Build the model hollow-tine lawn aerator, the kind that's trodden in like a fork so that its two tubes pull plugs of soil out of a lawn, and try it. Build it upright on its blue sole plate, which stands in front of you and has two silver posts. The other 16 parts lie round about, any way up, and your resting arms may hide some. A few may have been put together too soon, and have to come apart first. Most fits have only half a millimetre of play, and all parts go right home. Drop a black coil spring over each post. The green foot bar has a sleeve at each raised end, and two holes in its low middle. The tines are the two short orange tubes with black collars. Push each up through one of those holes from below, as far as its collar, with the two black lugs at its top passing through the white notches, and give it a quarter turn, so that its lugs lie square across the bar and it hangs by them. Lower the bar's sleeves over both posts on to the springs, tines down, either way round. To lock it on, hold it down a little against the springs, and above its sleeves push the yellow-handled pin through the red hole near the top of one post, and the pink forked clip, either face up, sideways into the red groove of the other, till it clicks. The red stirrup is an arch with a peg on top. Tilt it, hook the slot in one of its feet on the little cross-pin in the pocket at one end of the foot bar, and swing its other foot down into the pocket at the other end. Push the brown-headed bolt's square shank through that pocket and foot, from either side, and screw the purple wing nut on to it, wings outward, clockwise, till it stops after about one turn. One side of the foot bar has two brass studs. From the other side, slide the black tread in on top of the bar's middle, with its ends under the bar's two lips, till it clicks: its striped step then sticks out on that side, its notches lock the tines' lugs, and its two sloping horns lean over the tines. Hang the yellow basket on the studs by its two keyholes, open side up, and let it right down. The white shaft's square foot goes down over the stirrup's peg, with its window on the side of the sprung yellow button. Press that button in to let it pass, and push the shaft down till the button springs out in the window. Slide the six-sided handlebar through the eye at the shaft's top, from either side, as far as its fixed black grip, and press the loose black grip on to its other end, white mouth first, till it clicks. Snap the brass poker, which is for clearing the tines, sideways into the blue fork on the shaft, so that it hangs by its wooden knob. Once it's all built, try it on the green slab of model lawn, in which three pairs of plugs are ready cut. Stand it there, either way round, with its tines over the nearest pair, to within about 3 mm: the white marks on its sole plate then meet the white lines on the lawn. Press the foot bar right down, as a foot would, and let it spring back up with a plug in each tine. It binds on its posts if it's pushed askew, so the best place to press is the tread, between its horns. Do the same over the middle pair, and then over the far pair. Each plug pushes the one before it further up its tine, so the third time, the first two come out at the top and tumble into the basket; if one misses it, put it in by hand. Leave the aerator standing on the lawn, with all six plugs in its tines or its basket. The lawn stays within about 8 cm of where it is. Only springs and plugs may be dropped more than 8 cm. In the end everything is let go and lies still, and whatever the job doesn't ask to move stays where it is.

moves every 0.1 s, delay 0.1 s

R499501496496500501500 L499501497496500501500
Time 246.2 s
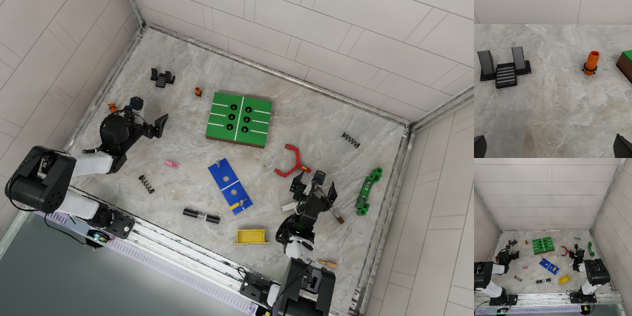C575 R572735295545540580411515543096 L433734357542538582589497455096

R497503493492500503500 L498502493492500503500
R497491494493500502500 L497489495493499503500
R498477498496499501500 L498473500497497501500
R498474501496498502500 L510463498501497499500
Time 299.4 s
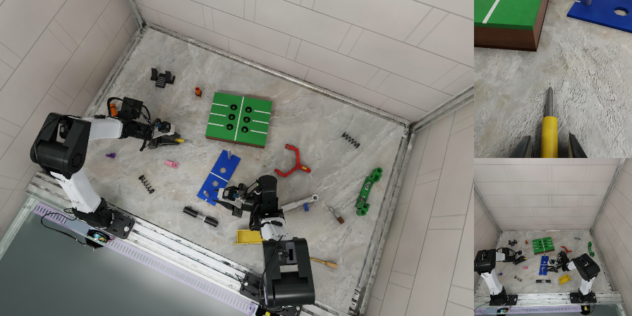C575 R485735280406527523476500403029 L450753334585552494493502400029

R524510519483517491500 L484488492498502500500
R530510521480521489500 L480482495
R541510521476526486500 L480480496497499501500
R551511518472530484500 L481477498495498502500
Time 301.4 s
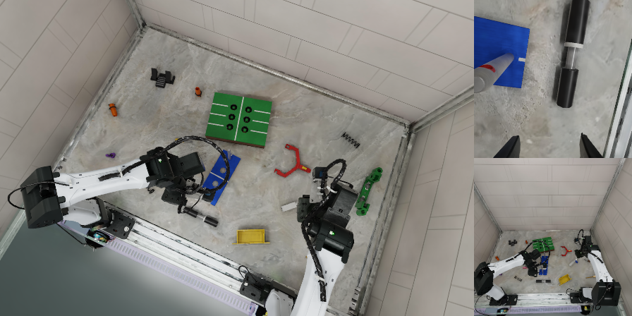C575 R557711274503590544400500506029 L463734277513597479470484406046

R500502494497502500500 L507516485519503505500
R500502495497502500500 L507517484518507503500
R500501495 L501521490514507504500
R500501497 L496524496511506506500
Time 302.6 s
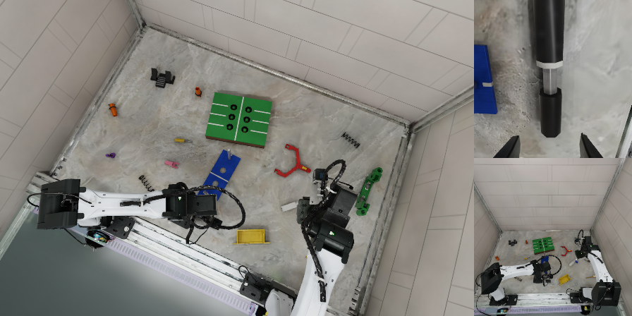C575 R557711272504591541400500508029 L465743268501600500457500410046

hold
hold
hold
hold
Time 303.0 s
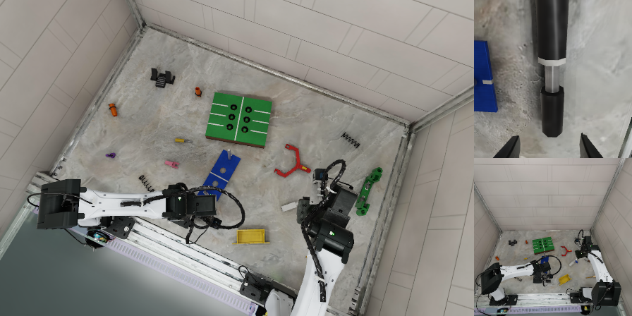C575 R557711272504591541400500508029 L464744269500600501458501409046

L506506499500500497500
L511513499500500495500
L508520499499500496500
L504524499499500499500
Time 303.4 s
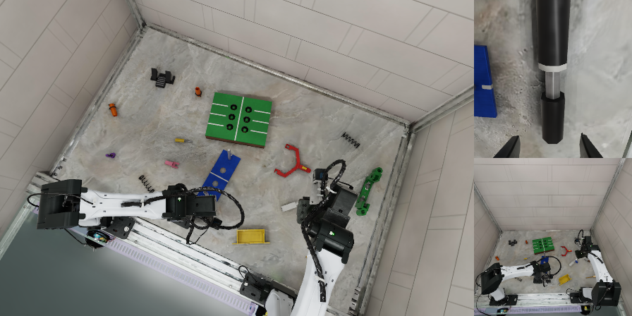C575 R557711272504591541400500508029 L465746269503600501458502409046

L502523499
L502520499
L501516499499500501500
L498514499499500502500
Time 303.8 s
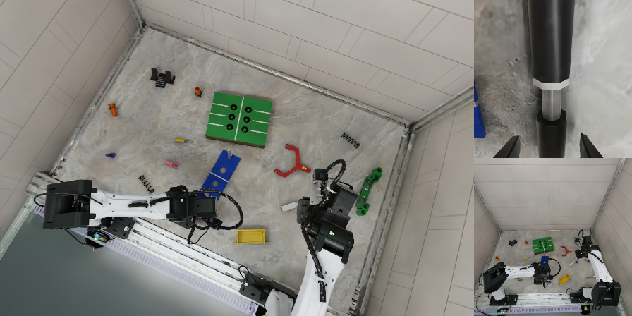C575 R557711272504591541400500508029 L465752268503600501458502409046

L498511499
L498508499
L500505499
L499504499
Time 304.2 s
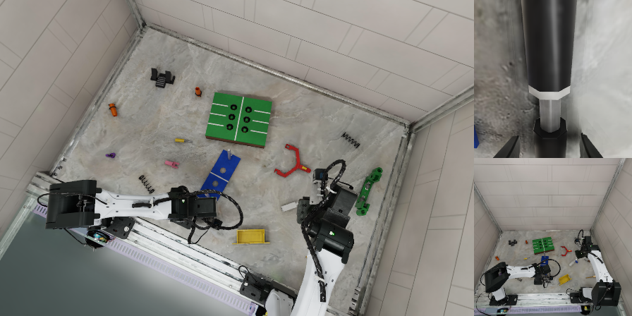C575 R557711272504591541400500508029 L465754268502600501458502409046

L499504499
L499504499
L499504499
L500502499
hold
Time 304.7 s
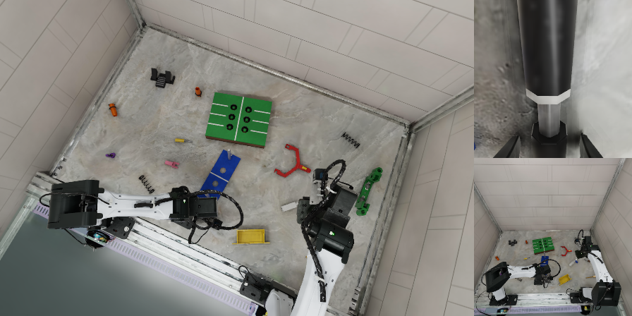C575 R557711272504591541400500508029 L464755268501600501458501409046

hold
hold
L501500500500500500460
L501500500500500500460
L500500500500500500474
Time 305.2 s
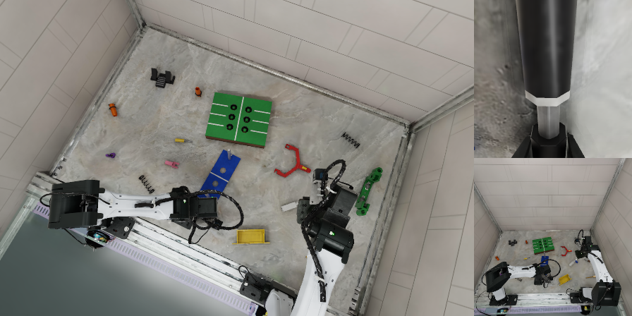C575 R557711272504591541400500508029 L465755268501600501458501409024

L499500500500500500479
L499500500500500500479
L499500500500500500479
L499500500
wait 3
L492490499499500503490
L485479499499500506490
L487467499499500506490
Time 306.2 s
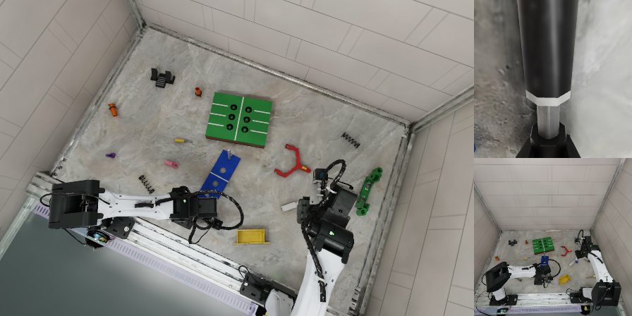C575 R557711272504591541400500508029 L464754268499600500458500409022

L493456500500500503490
L508450500500498495490
L515448499500496489490
L527443497497490479490
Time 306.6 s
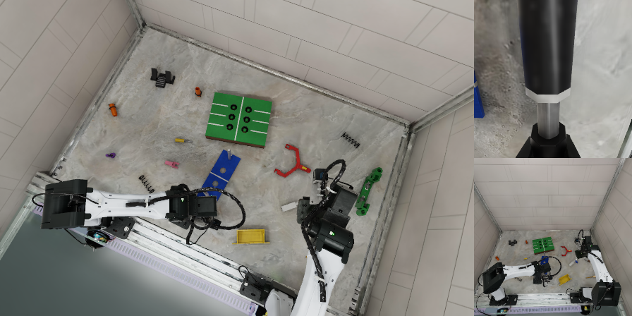C575 R557711272504591541400500508029 L464745268498600500459499409022

L538436495494484470490
L541439502491478466490
L542444511489475465490
L538455519488475469490
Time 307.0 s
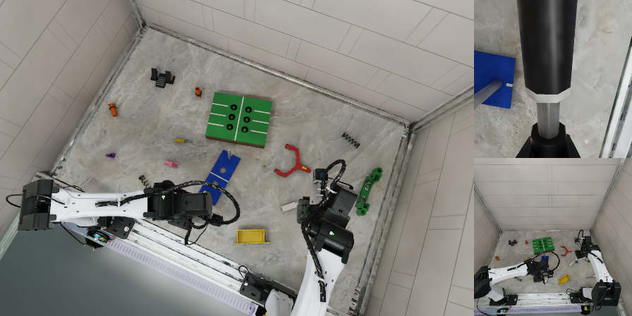C575 R557711272504591541400500508029 L471730267522598496472502404022

L532466523488476474490
R498493517508506500500 L528471521489479476490
R496485534517513499500 L528470519489481476490
R478478548525515502500 L528466521489482475490
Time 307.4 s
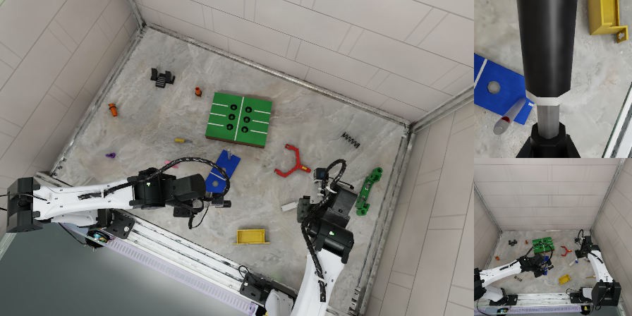C575 R557710275505590544401500510029 L477724273542590494496495400022

R463475553530515505500 L528462523490482474490
R447474547532514512500 L528458526489482472490
R441472543532513517500 L527455526489482471490
R436467534532512523506 L523452530489482470490
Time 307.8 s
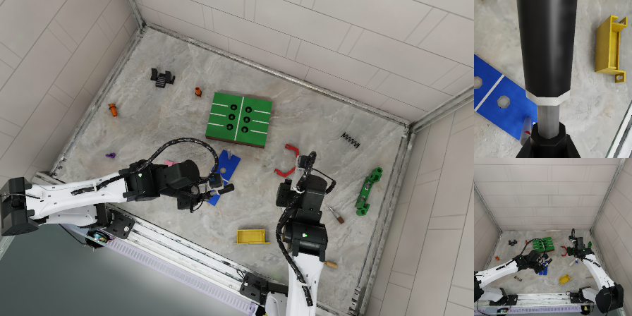C575 R537702290501572569402488514029 L483718280560580494516480403022

R434462528532510527506 L520450532490483470490
R434463516528507530506 L513456530494486474490
R436464507525505532500 L508462526497489479490
R445470500519503529500 L507469517500494484490
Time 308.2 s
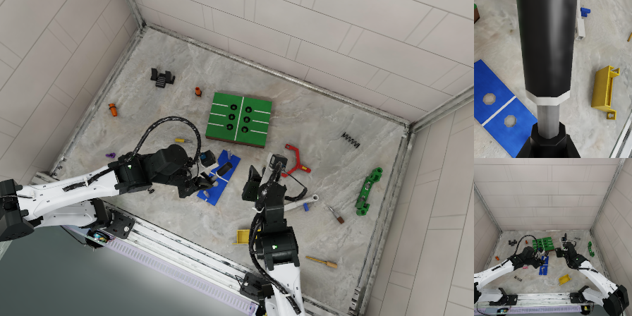C575 R515694294486553584407463508036 L484713288573569497527468409022

R454476495515502526500 L508473510502497487490
R469484494510501519500 L508475507503498489490
R479492494507501513500 L507476506503499490490
R492496498504503507500 L507477506504499491490
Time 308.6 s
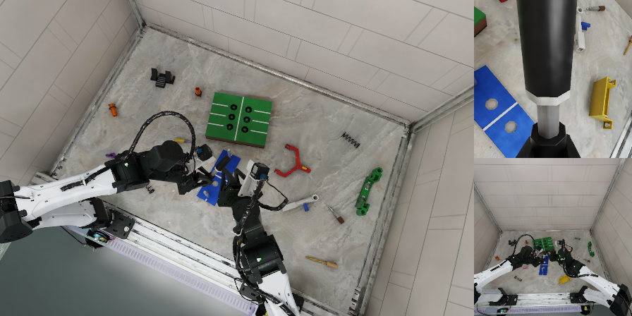C575 R498688292471537588419442498037 L485711290576565498529464411022

R499499500503504504500 L507477506504499491490
R504501502502504502500 L506479506504499492490
R505502502501504501500 L505485505503499494490
R504503502501503500500 L503491504502500496490
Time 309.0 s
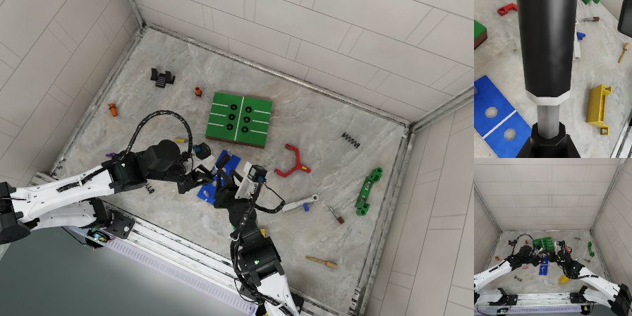C575 R496687291469534589421438496037 L486707291579561500527465410022

R504503501501503500500 L502496502
R504503501501503500500
R503502501
hold
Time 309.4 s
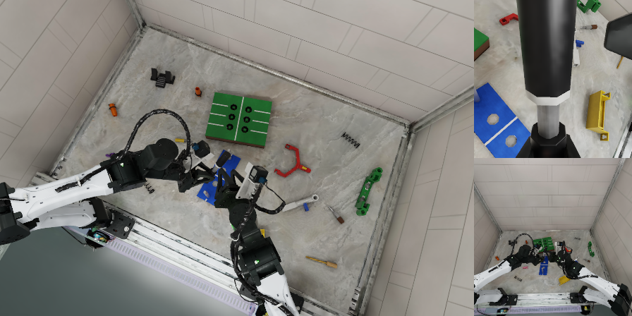C575 R497688291472533590421438498037 L486705292581559501527465410022

hold
hold
hold
hold
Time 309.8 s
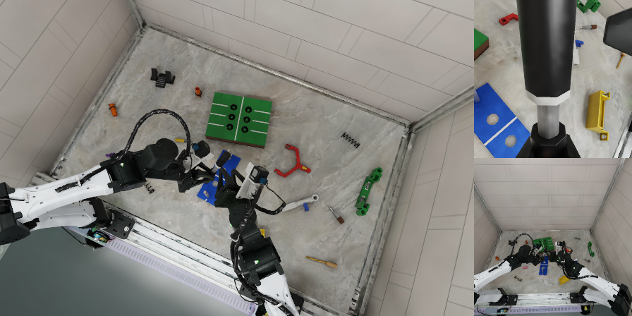C575 R497687292472532591422438498037 L486705291581559501526465410022

hold
R497499509502499501500
R494498518505499501500
R493504523503499501500
R493510523501499499500
R495510519500499499500
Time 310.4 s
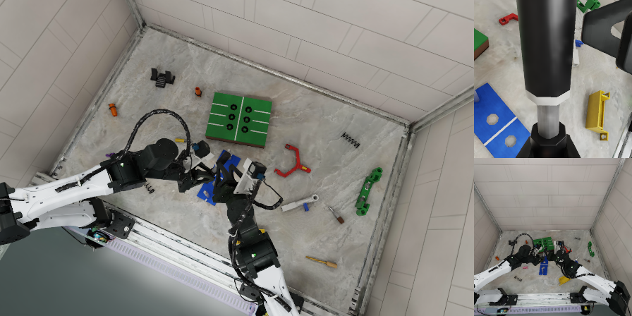C575 R495688296472530591422437497037 L486705291581559501526465410022

R497506517500499499500
R498501512
R499497509
R499493506
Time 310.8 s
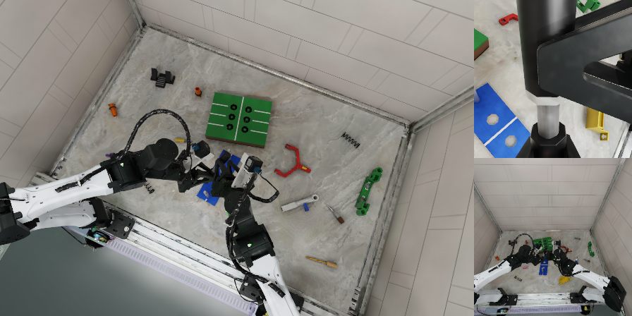C575 R494692299472532590422438498037 L486705291581559501526465410022

R500493506
R500493506
R500494505
R499494504
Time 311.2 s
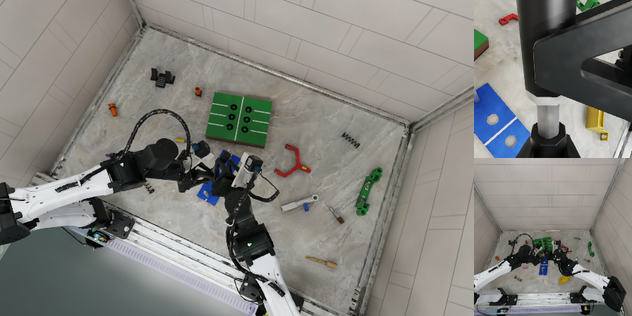C575 R494692300472532591422438498037 L486705291581559501526465410022

R499496503
R499498502
hold
hold
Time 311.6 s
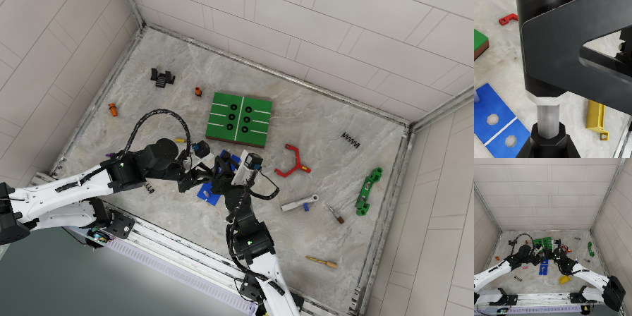C575 R494690300471531591422438496037 L486705291581559501526465410022

hold
hold
R500500500500500500463
R500500500500500500463
R501501500500500500480
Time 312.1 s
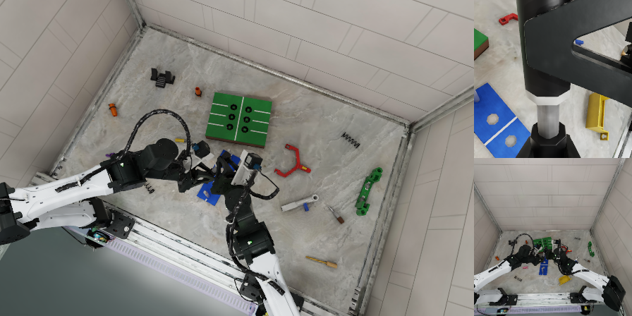C575 R494690301471531591421438496021 L486705291581559501526465410022

R501501500500500500480
R501501500500500500480
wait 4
R502495501502501501490 L498504497499500502490
R505489503503502501490 L496509494498501504490
R506484504505503501490 L495512494497501505490
R508479506506504502490 L493515494497500506490
R508480505505503501490 L492516494496500507490
R508481505504502501490 L492518493496500508490
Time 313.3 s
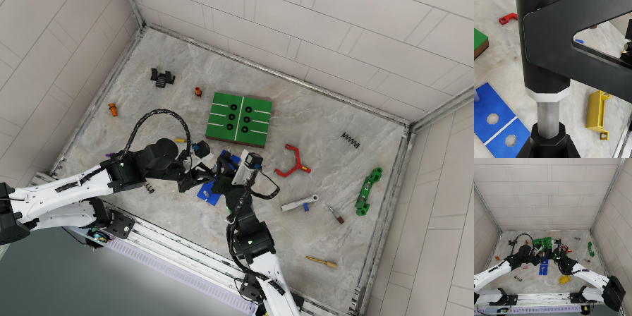C575 R494690301471530591422438496021 L486706291581559501526465410022

R510480507502501500490 L492518494496500507490
R510481507500499500490 L493516495497500506490
R510481507 L496510499498499504490
R507487506497497499490 L499505502500499501490
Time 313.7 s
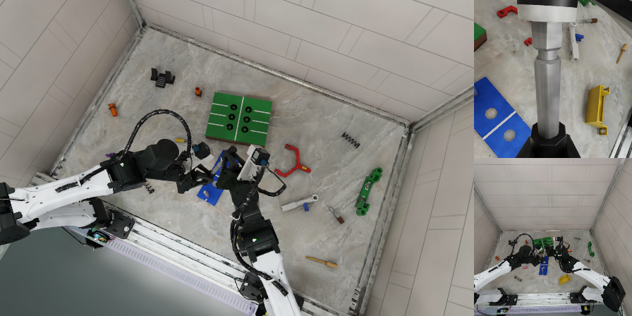C575 R499684304474528592422438496021 L485707290579561499527464410022

R506493505496497499490 L502500504501498499490
R508494507496499499490 L504496505502498498490
R505498504496499499490 L504495505502498497490
R501500501497499499490 L505493506502498496490
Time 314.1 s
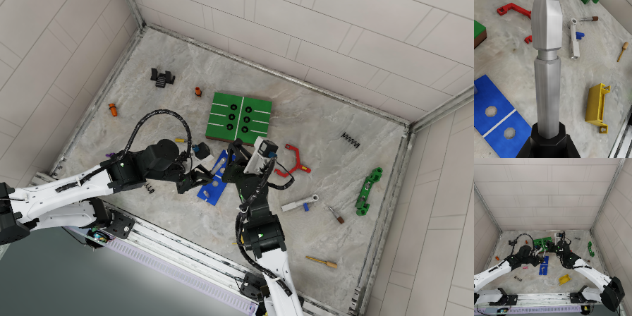C575 R502679307473527592422438496021 L485707290579562499527464411022

R498504498497498499490 L505493506502498497490
R498505498497499499490 L504494505502499497490
R499504498497499499490 L504495504502499497490
R499503498 L503497504
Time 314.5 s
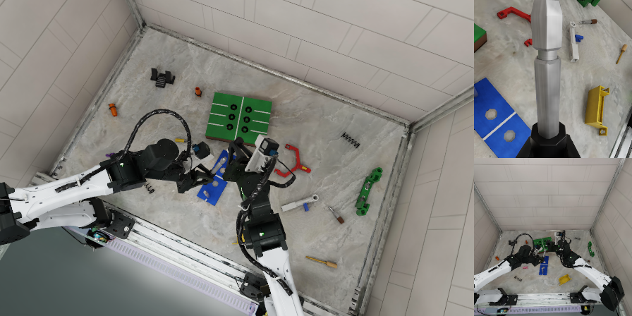C575 R502679307473528592422438496021 L486706291580561499526464410022

R499502499 L503497503
L503498503
L502498503
L501500502
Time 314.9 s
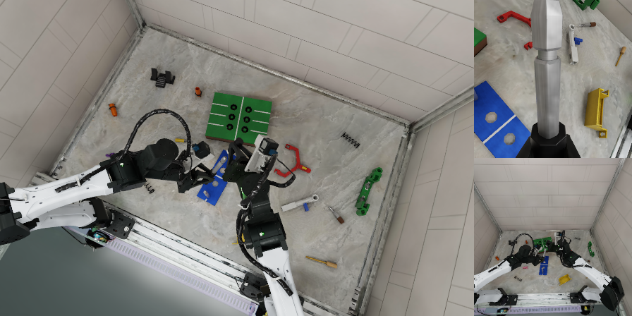C575 R502680307473530591421438497021 L486705291581559500526465410022

L500501502
L499502501
L499503500
L498503500
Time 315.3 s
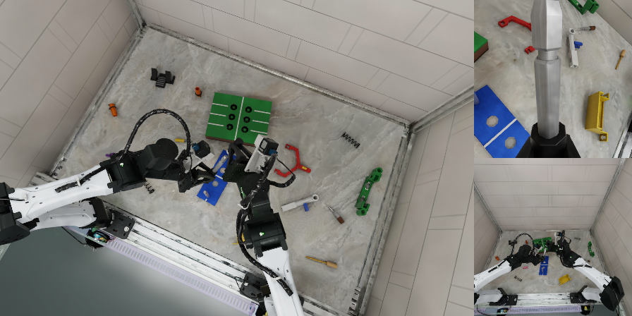C575 R502680307473531591421439497021 L487705291581558501526465410022

L498503500
L499503499
L499503499
L499503500
R508512504493504502490 L493513510495493506490
R516525508485507503490 L487522520491487512490
R534538518476514506490 L478535539486477518490
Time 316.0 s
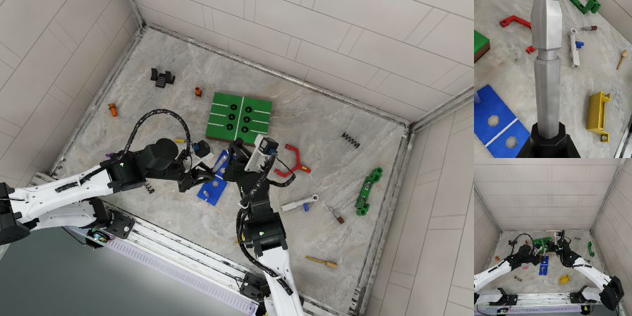C575 R503680307473532591421438499021 L486705292581559502528465411022

R547548524471520507490 L472545554482470523490
R557553525468524509490 L465547562480465524490
R562556521467526510490 L460545563479463524490
R566557514468527511490 L452544558479462524490
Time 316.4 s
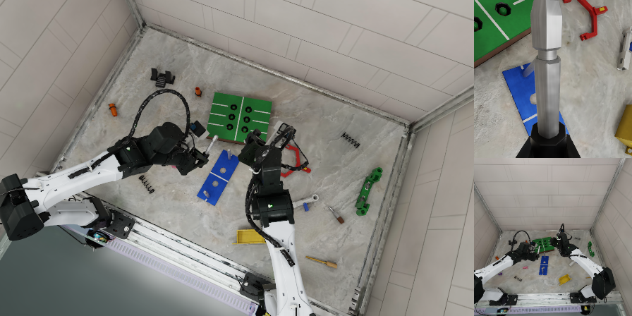C575 R517692318487553584427437529021 L478718309565575514559461429022

R568557507468528511490 L446544554479461524490
R568558498468529512490 L441542547479462523490
R567558492468530512490 L438541541479463522490
R566559483468530512490 L437538533479465521490
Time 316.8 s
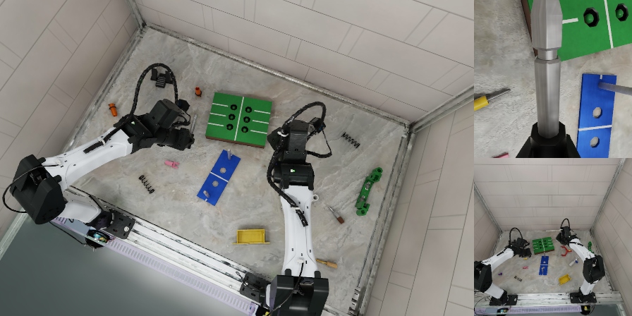C575 R543708325503576564450445567021 L461731331538590519590468470022

R565560477468531512490 L437535527480467520490
R563558471470530512490 L440531518481470519490
R561556468471530512490 L442528513482472518490
R553550464474527511490 L449526512484475515490
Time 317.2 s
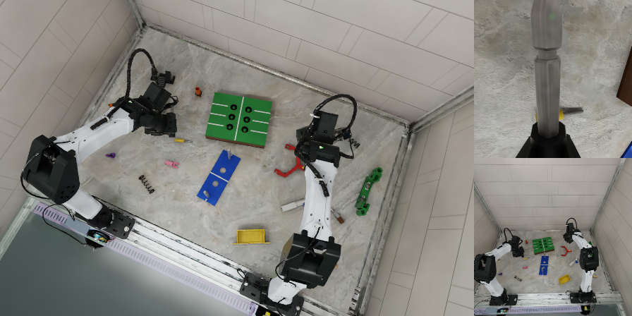C575 R563722324508589544475459588021 L446740340521597515598479501022

R545544464476525510490 L454526514487476512490
R535539461478522509490 L464530507489483510490
R530535462479520508490 L473534500490488508490
R526533461480519508490 L484530492491494507490
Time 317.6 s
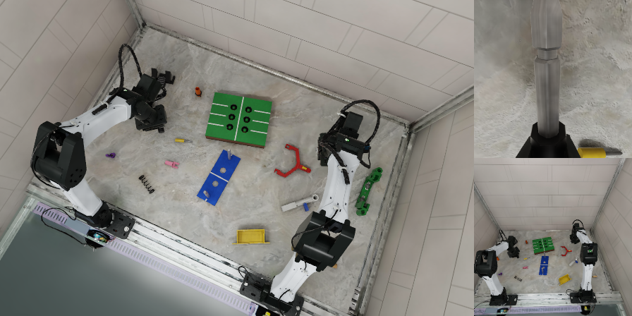C575 R579734318508596526500474597021 L434747346510599509597488523022

R525533461480519508490 L488526488491496506490
R525533466483517507490 L489519487492497505490
R524533471486515505490 L490515488493498504490
R515535475488511504490 L491512489493498504490
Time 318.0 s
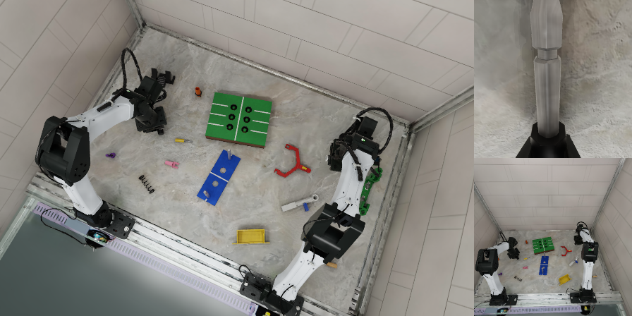C575 R589742312505599514517485597021 L433752346508599507596491526022

R507536478489507503490 L491511489493498504490
R499532481490505503490 L491511489493498504490
R495529481490503503490 L491511489493498504490
R494523480491503502490 L491509490494498504490
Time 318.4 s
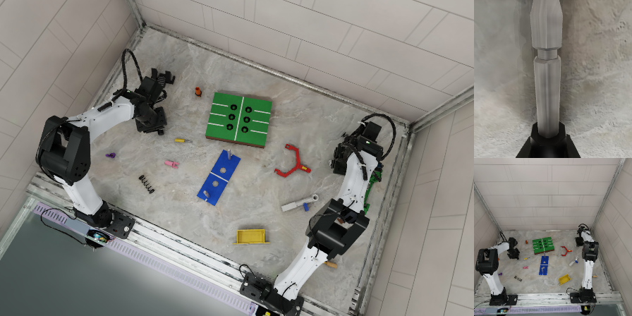C575 R593749310503599510523489597021 L432753346507600506596491526022

R495519481491503502490 L493505492496499503490
R495515482492503502490 L495501494497499502490
R496512484492503501490 L497501495
R496512484492503501490 L498500497
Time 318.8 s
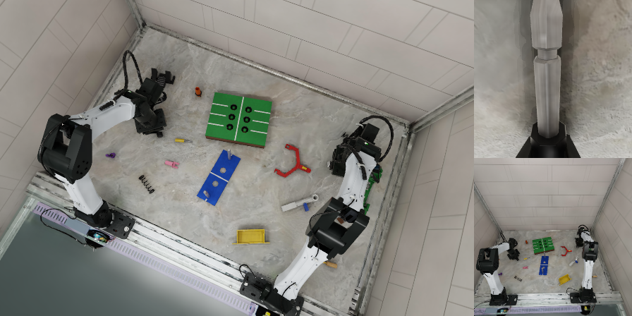C575 R593751309502600509523491597021 L431754345505600503596494528022

R496512483492503502490 L499500498
R496512485493502502490
R496509488494502502490
R497506491496501501490
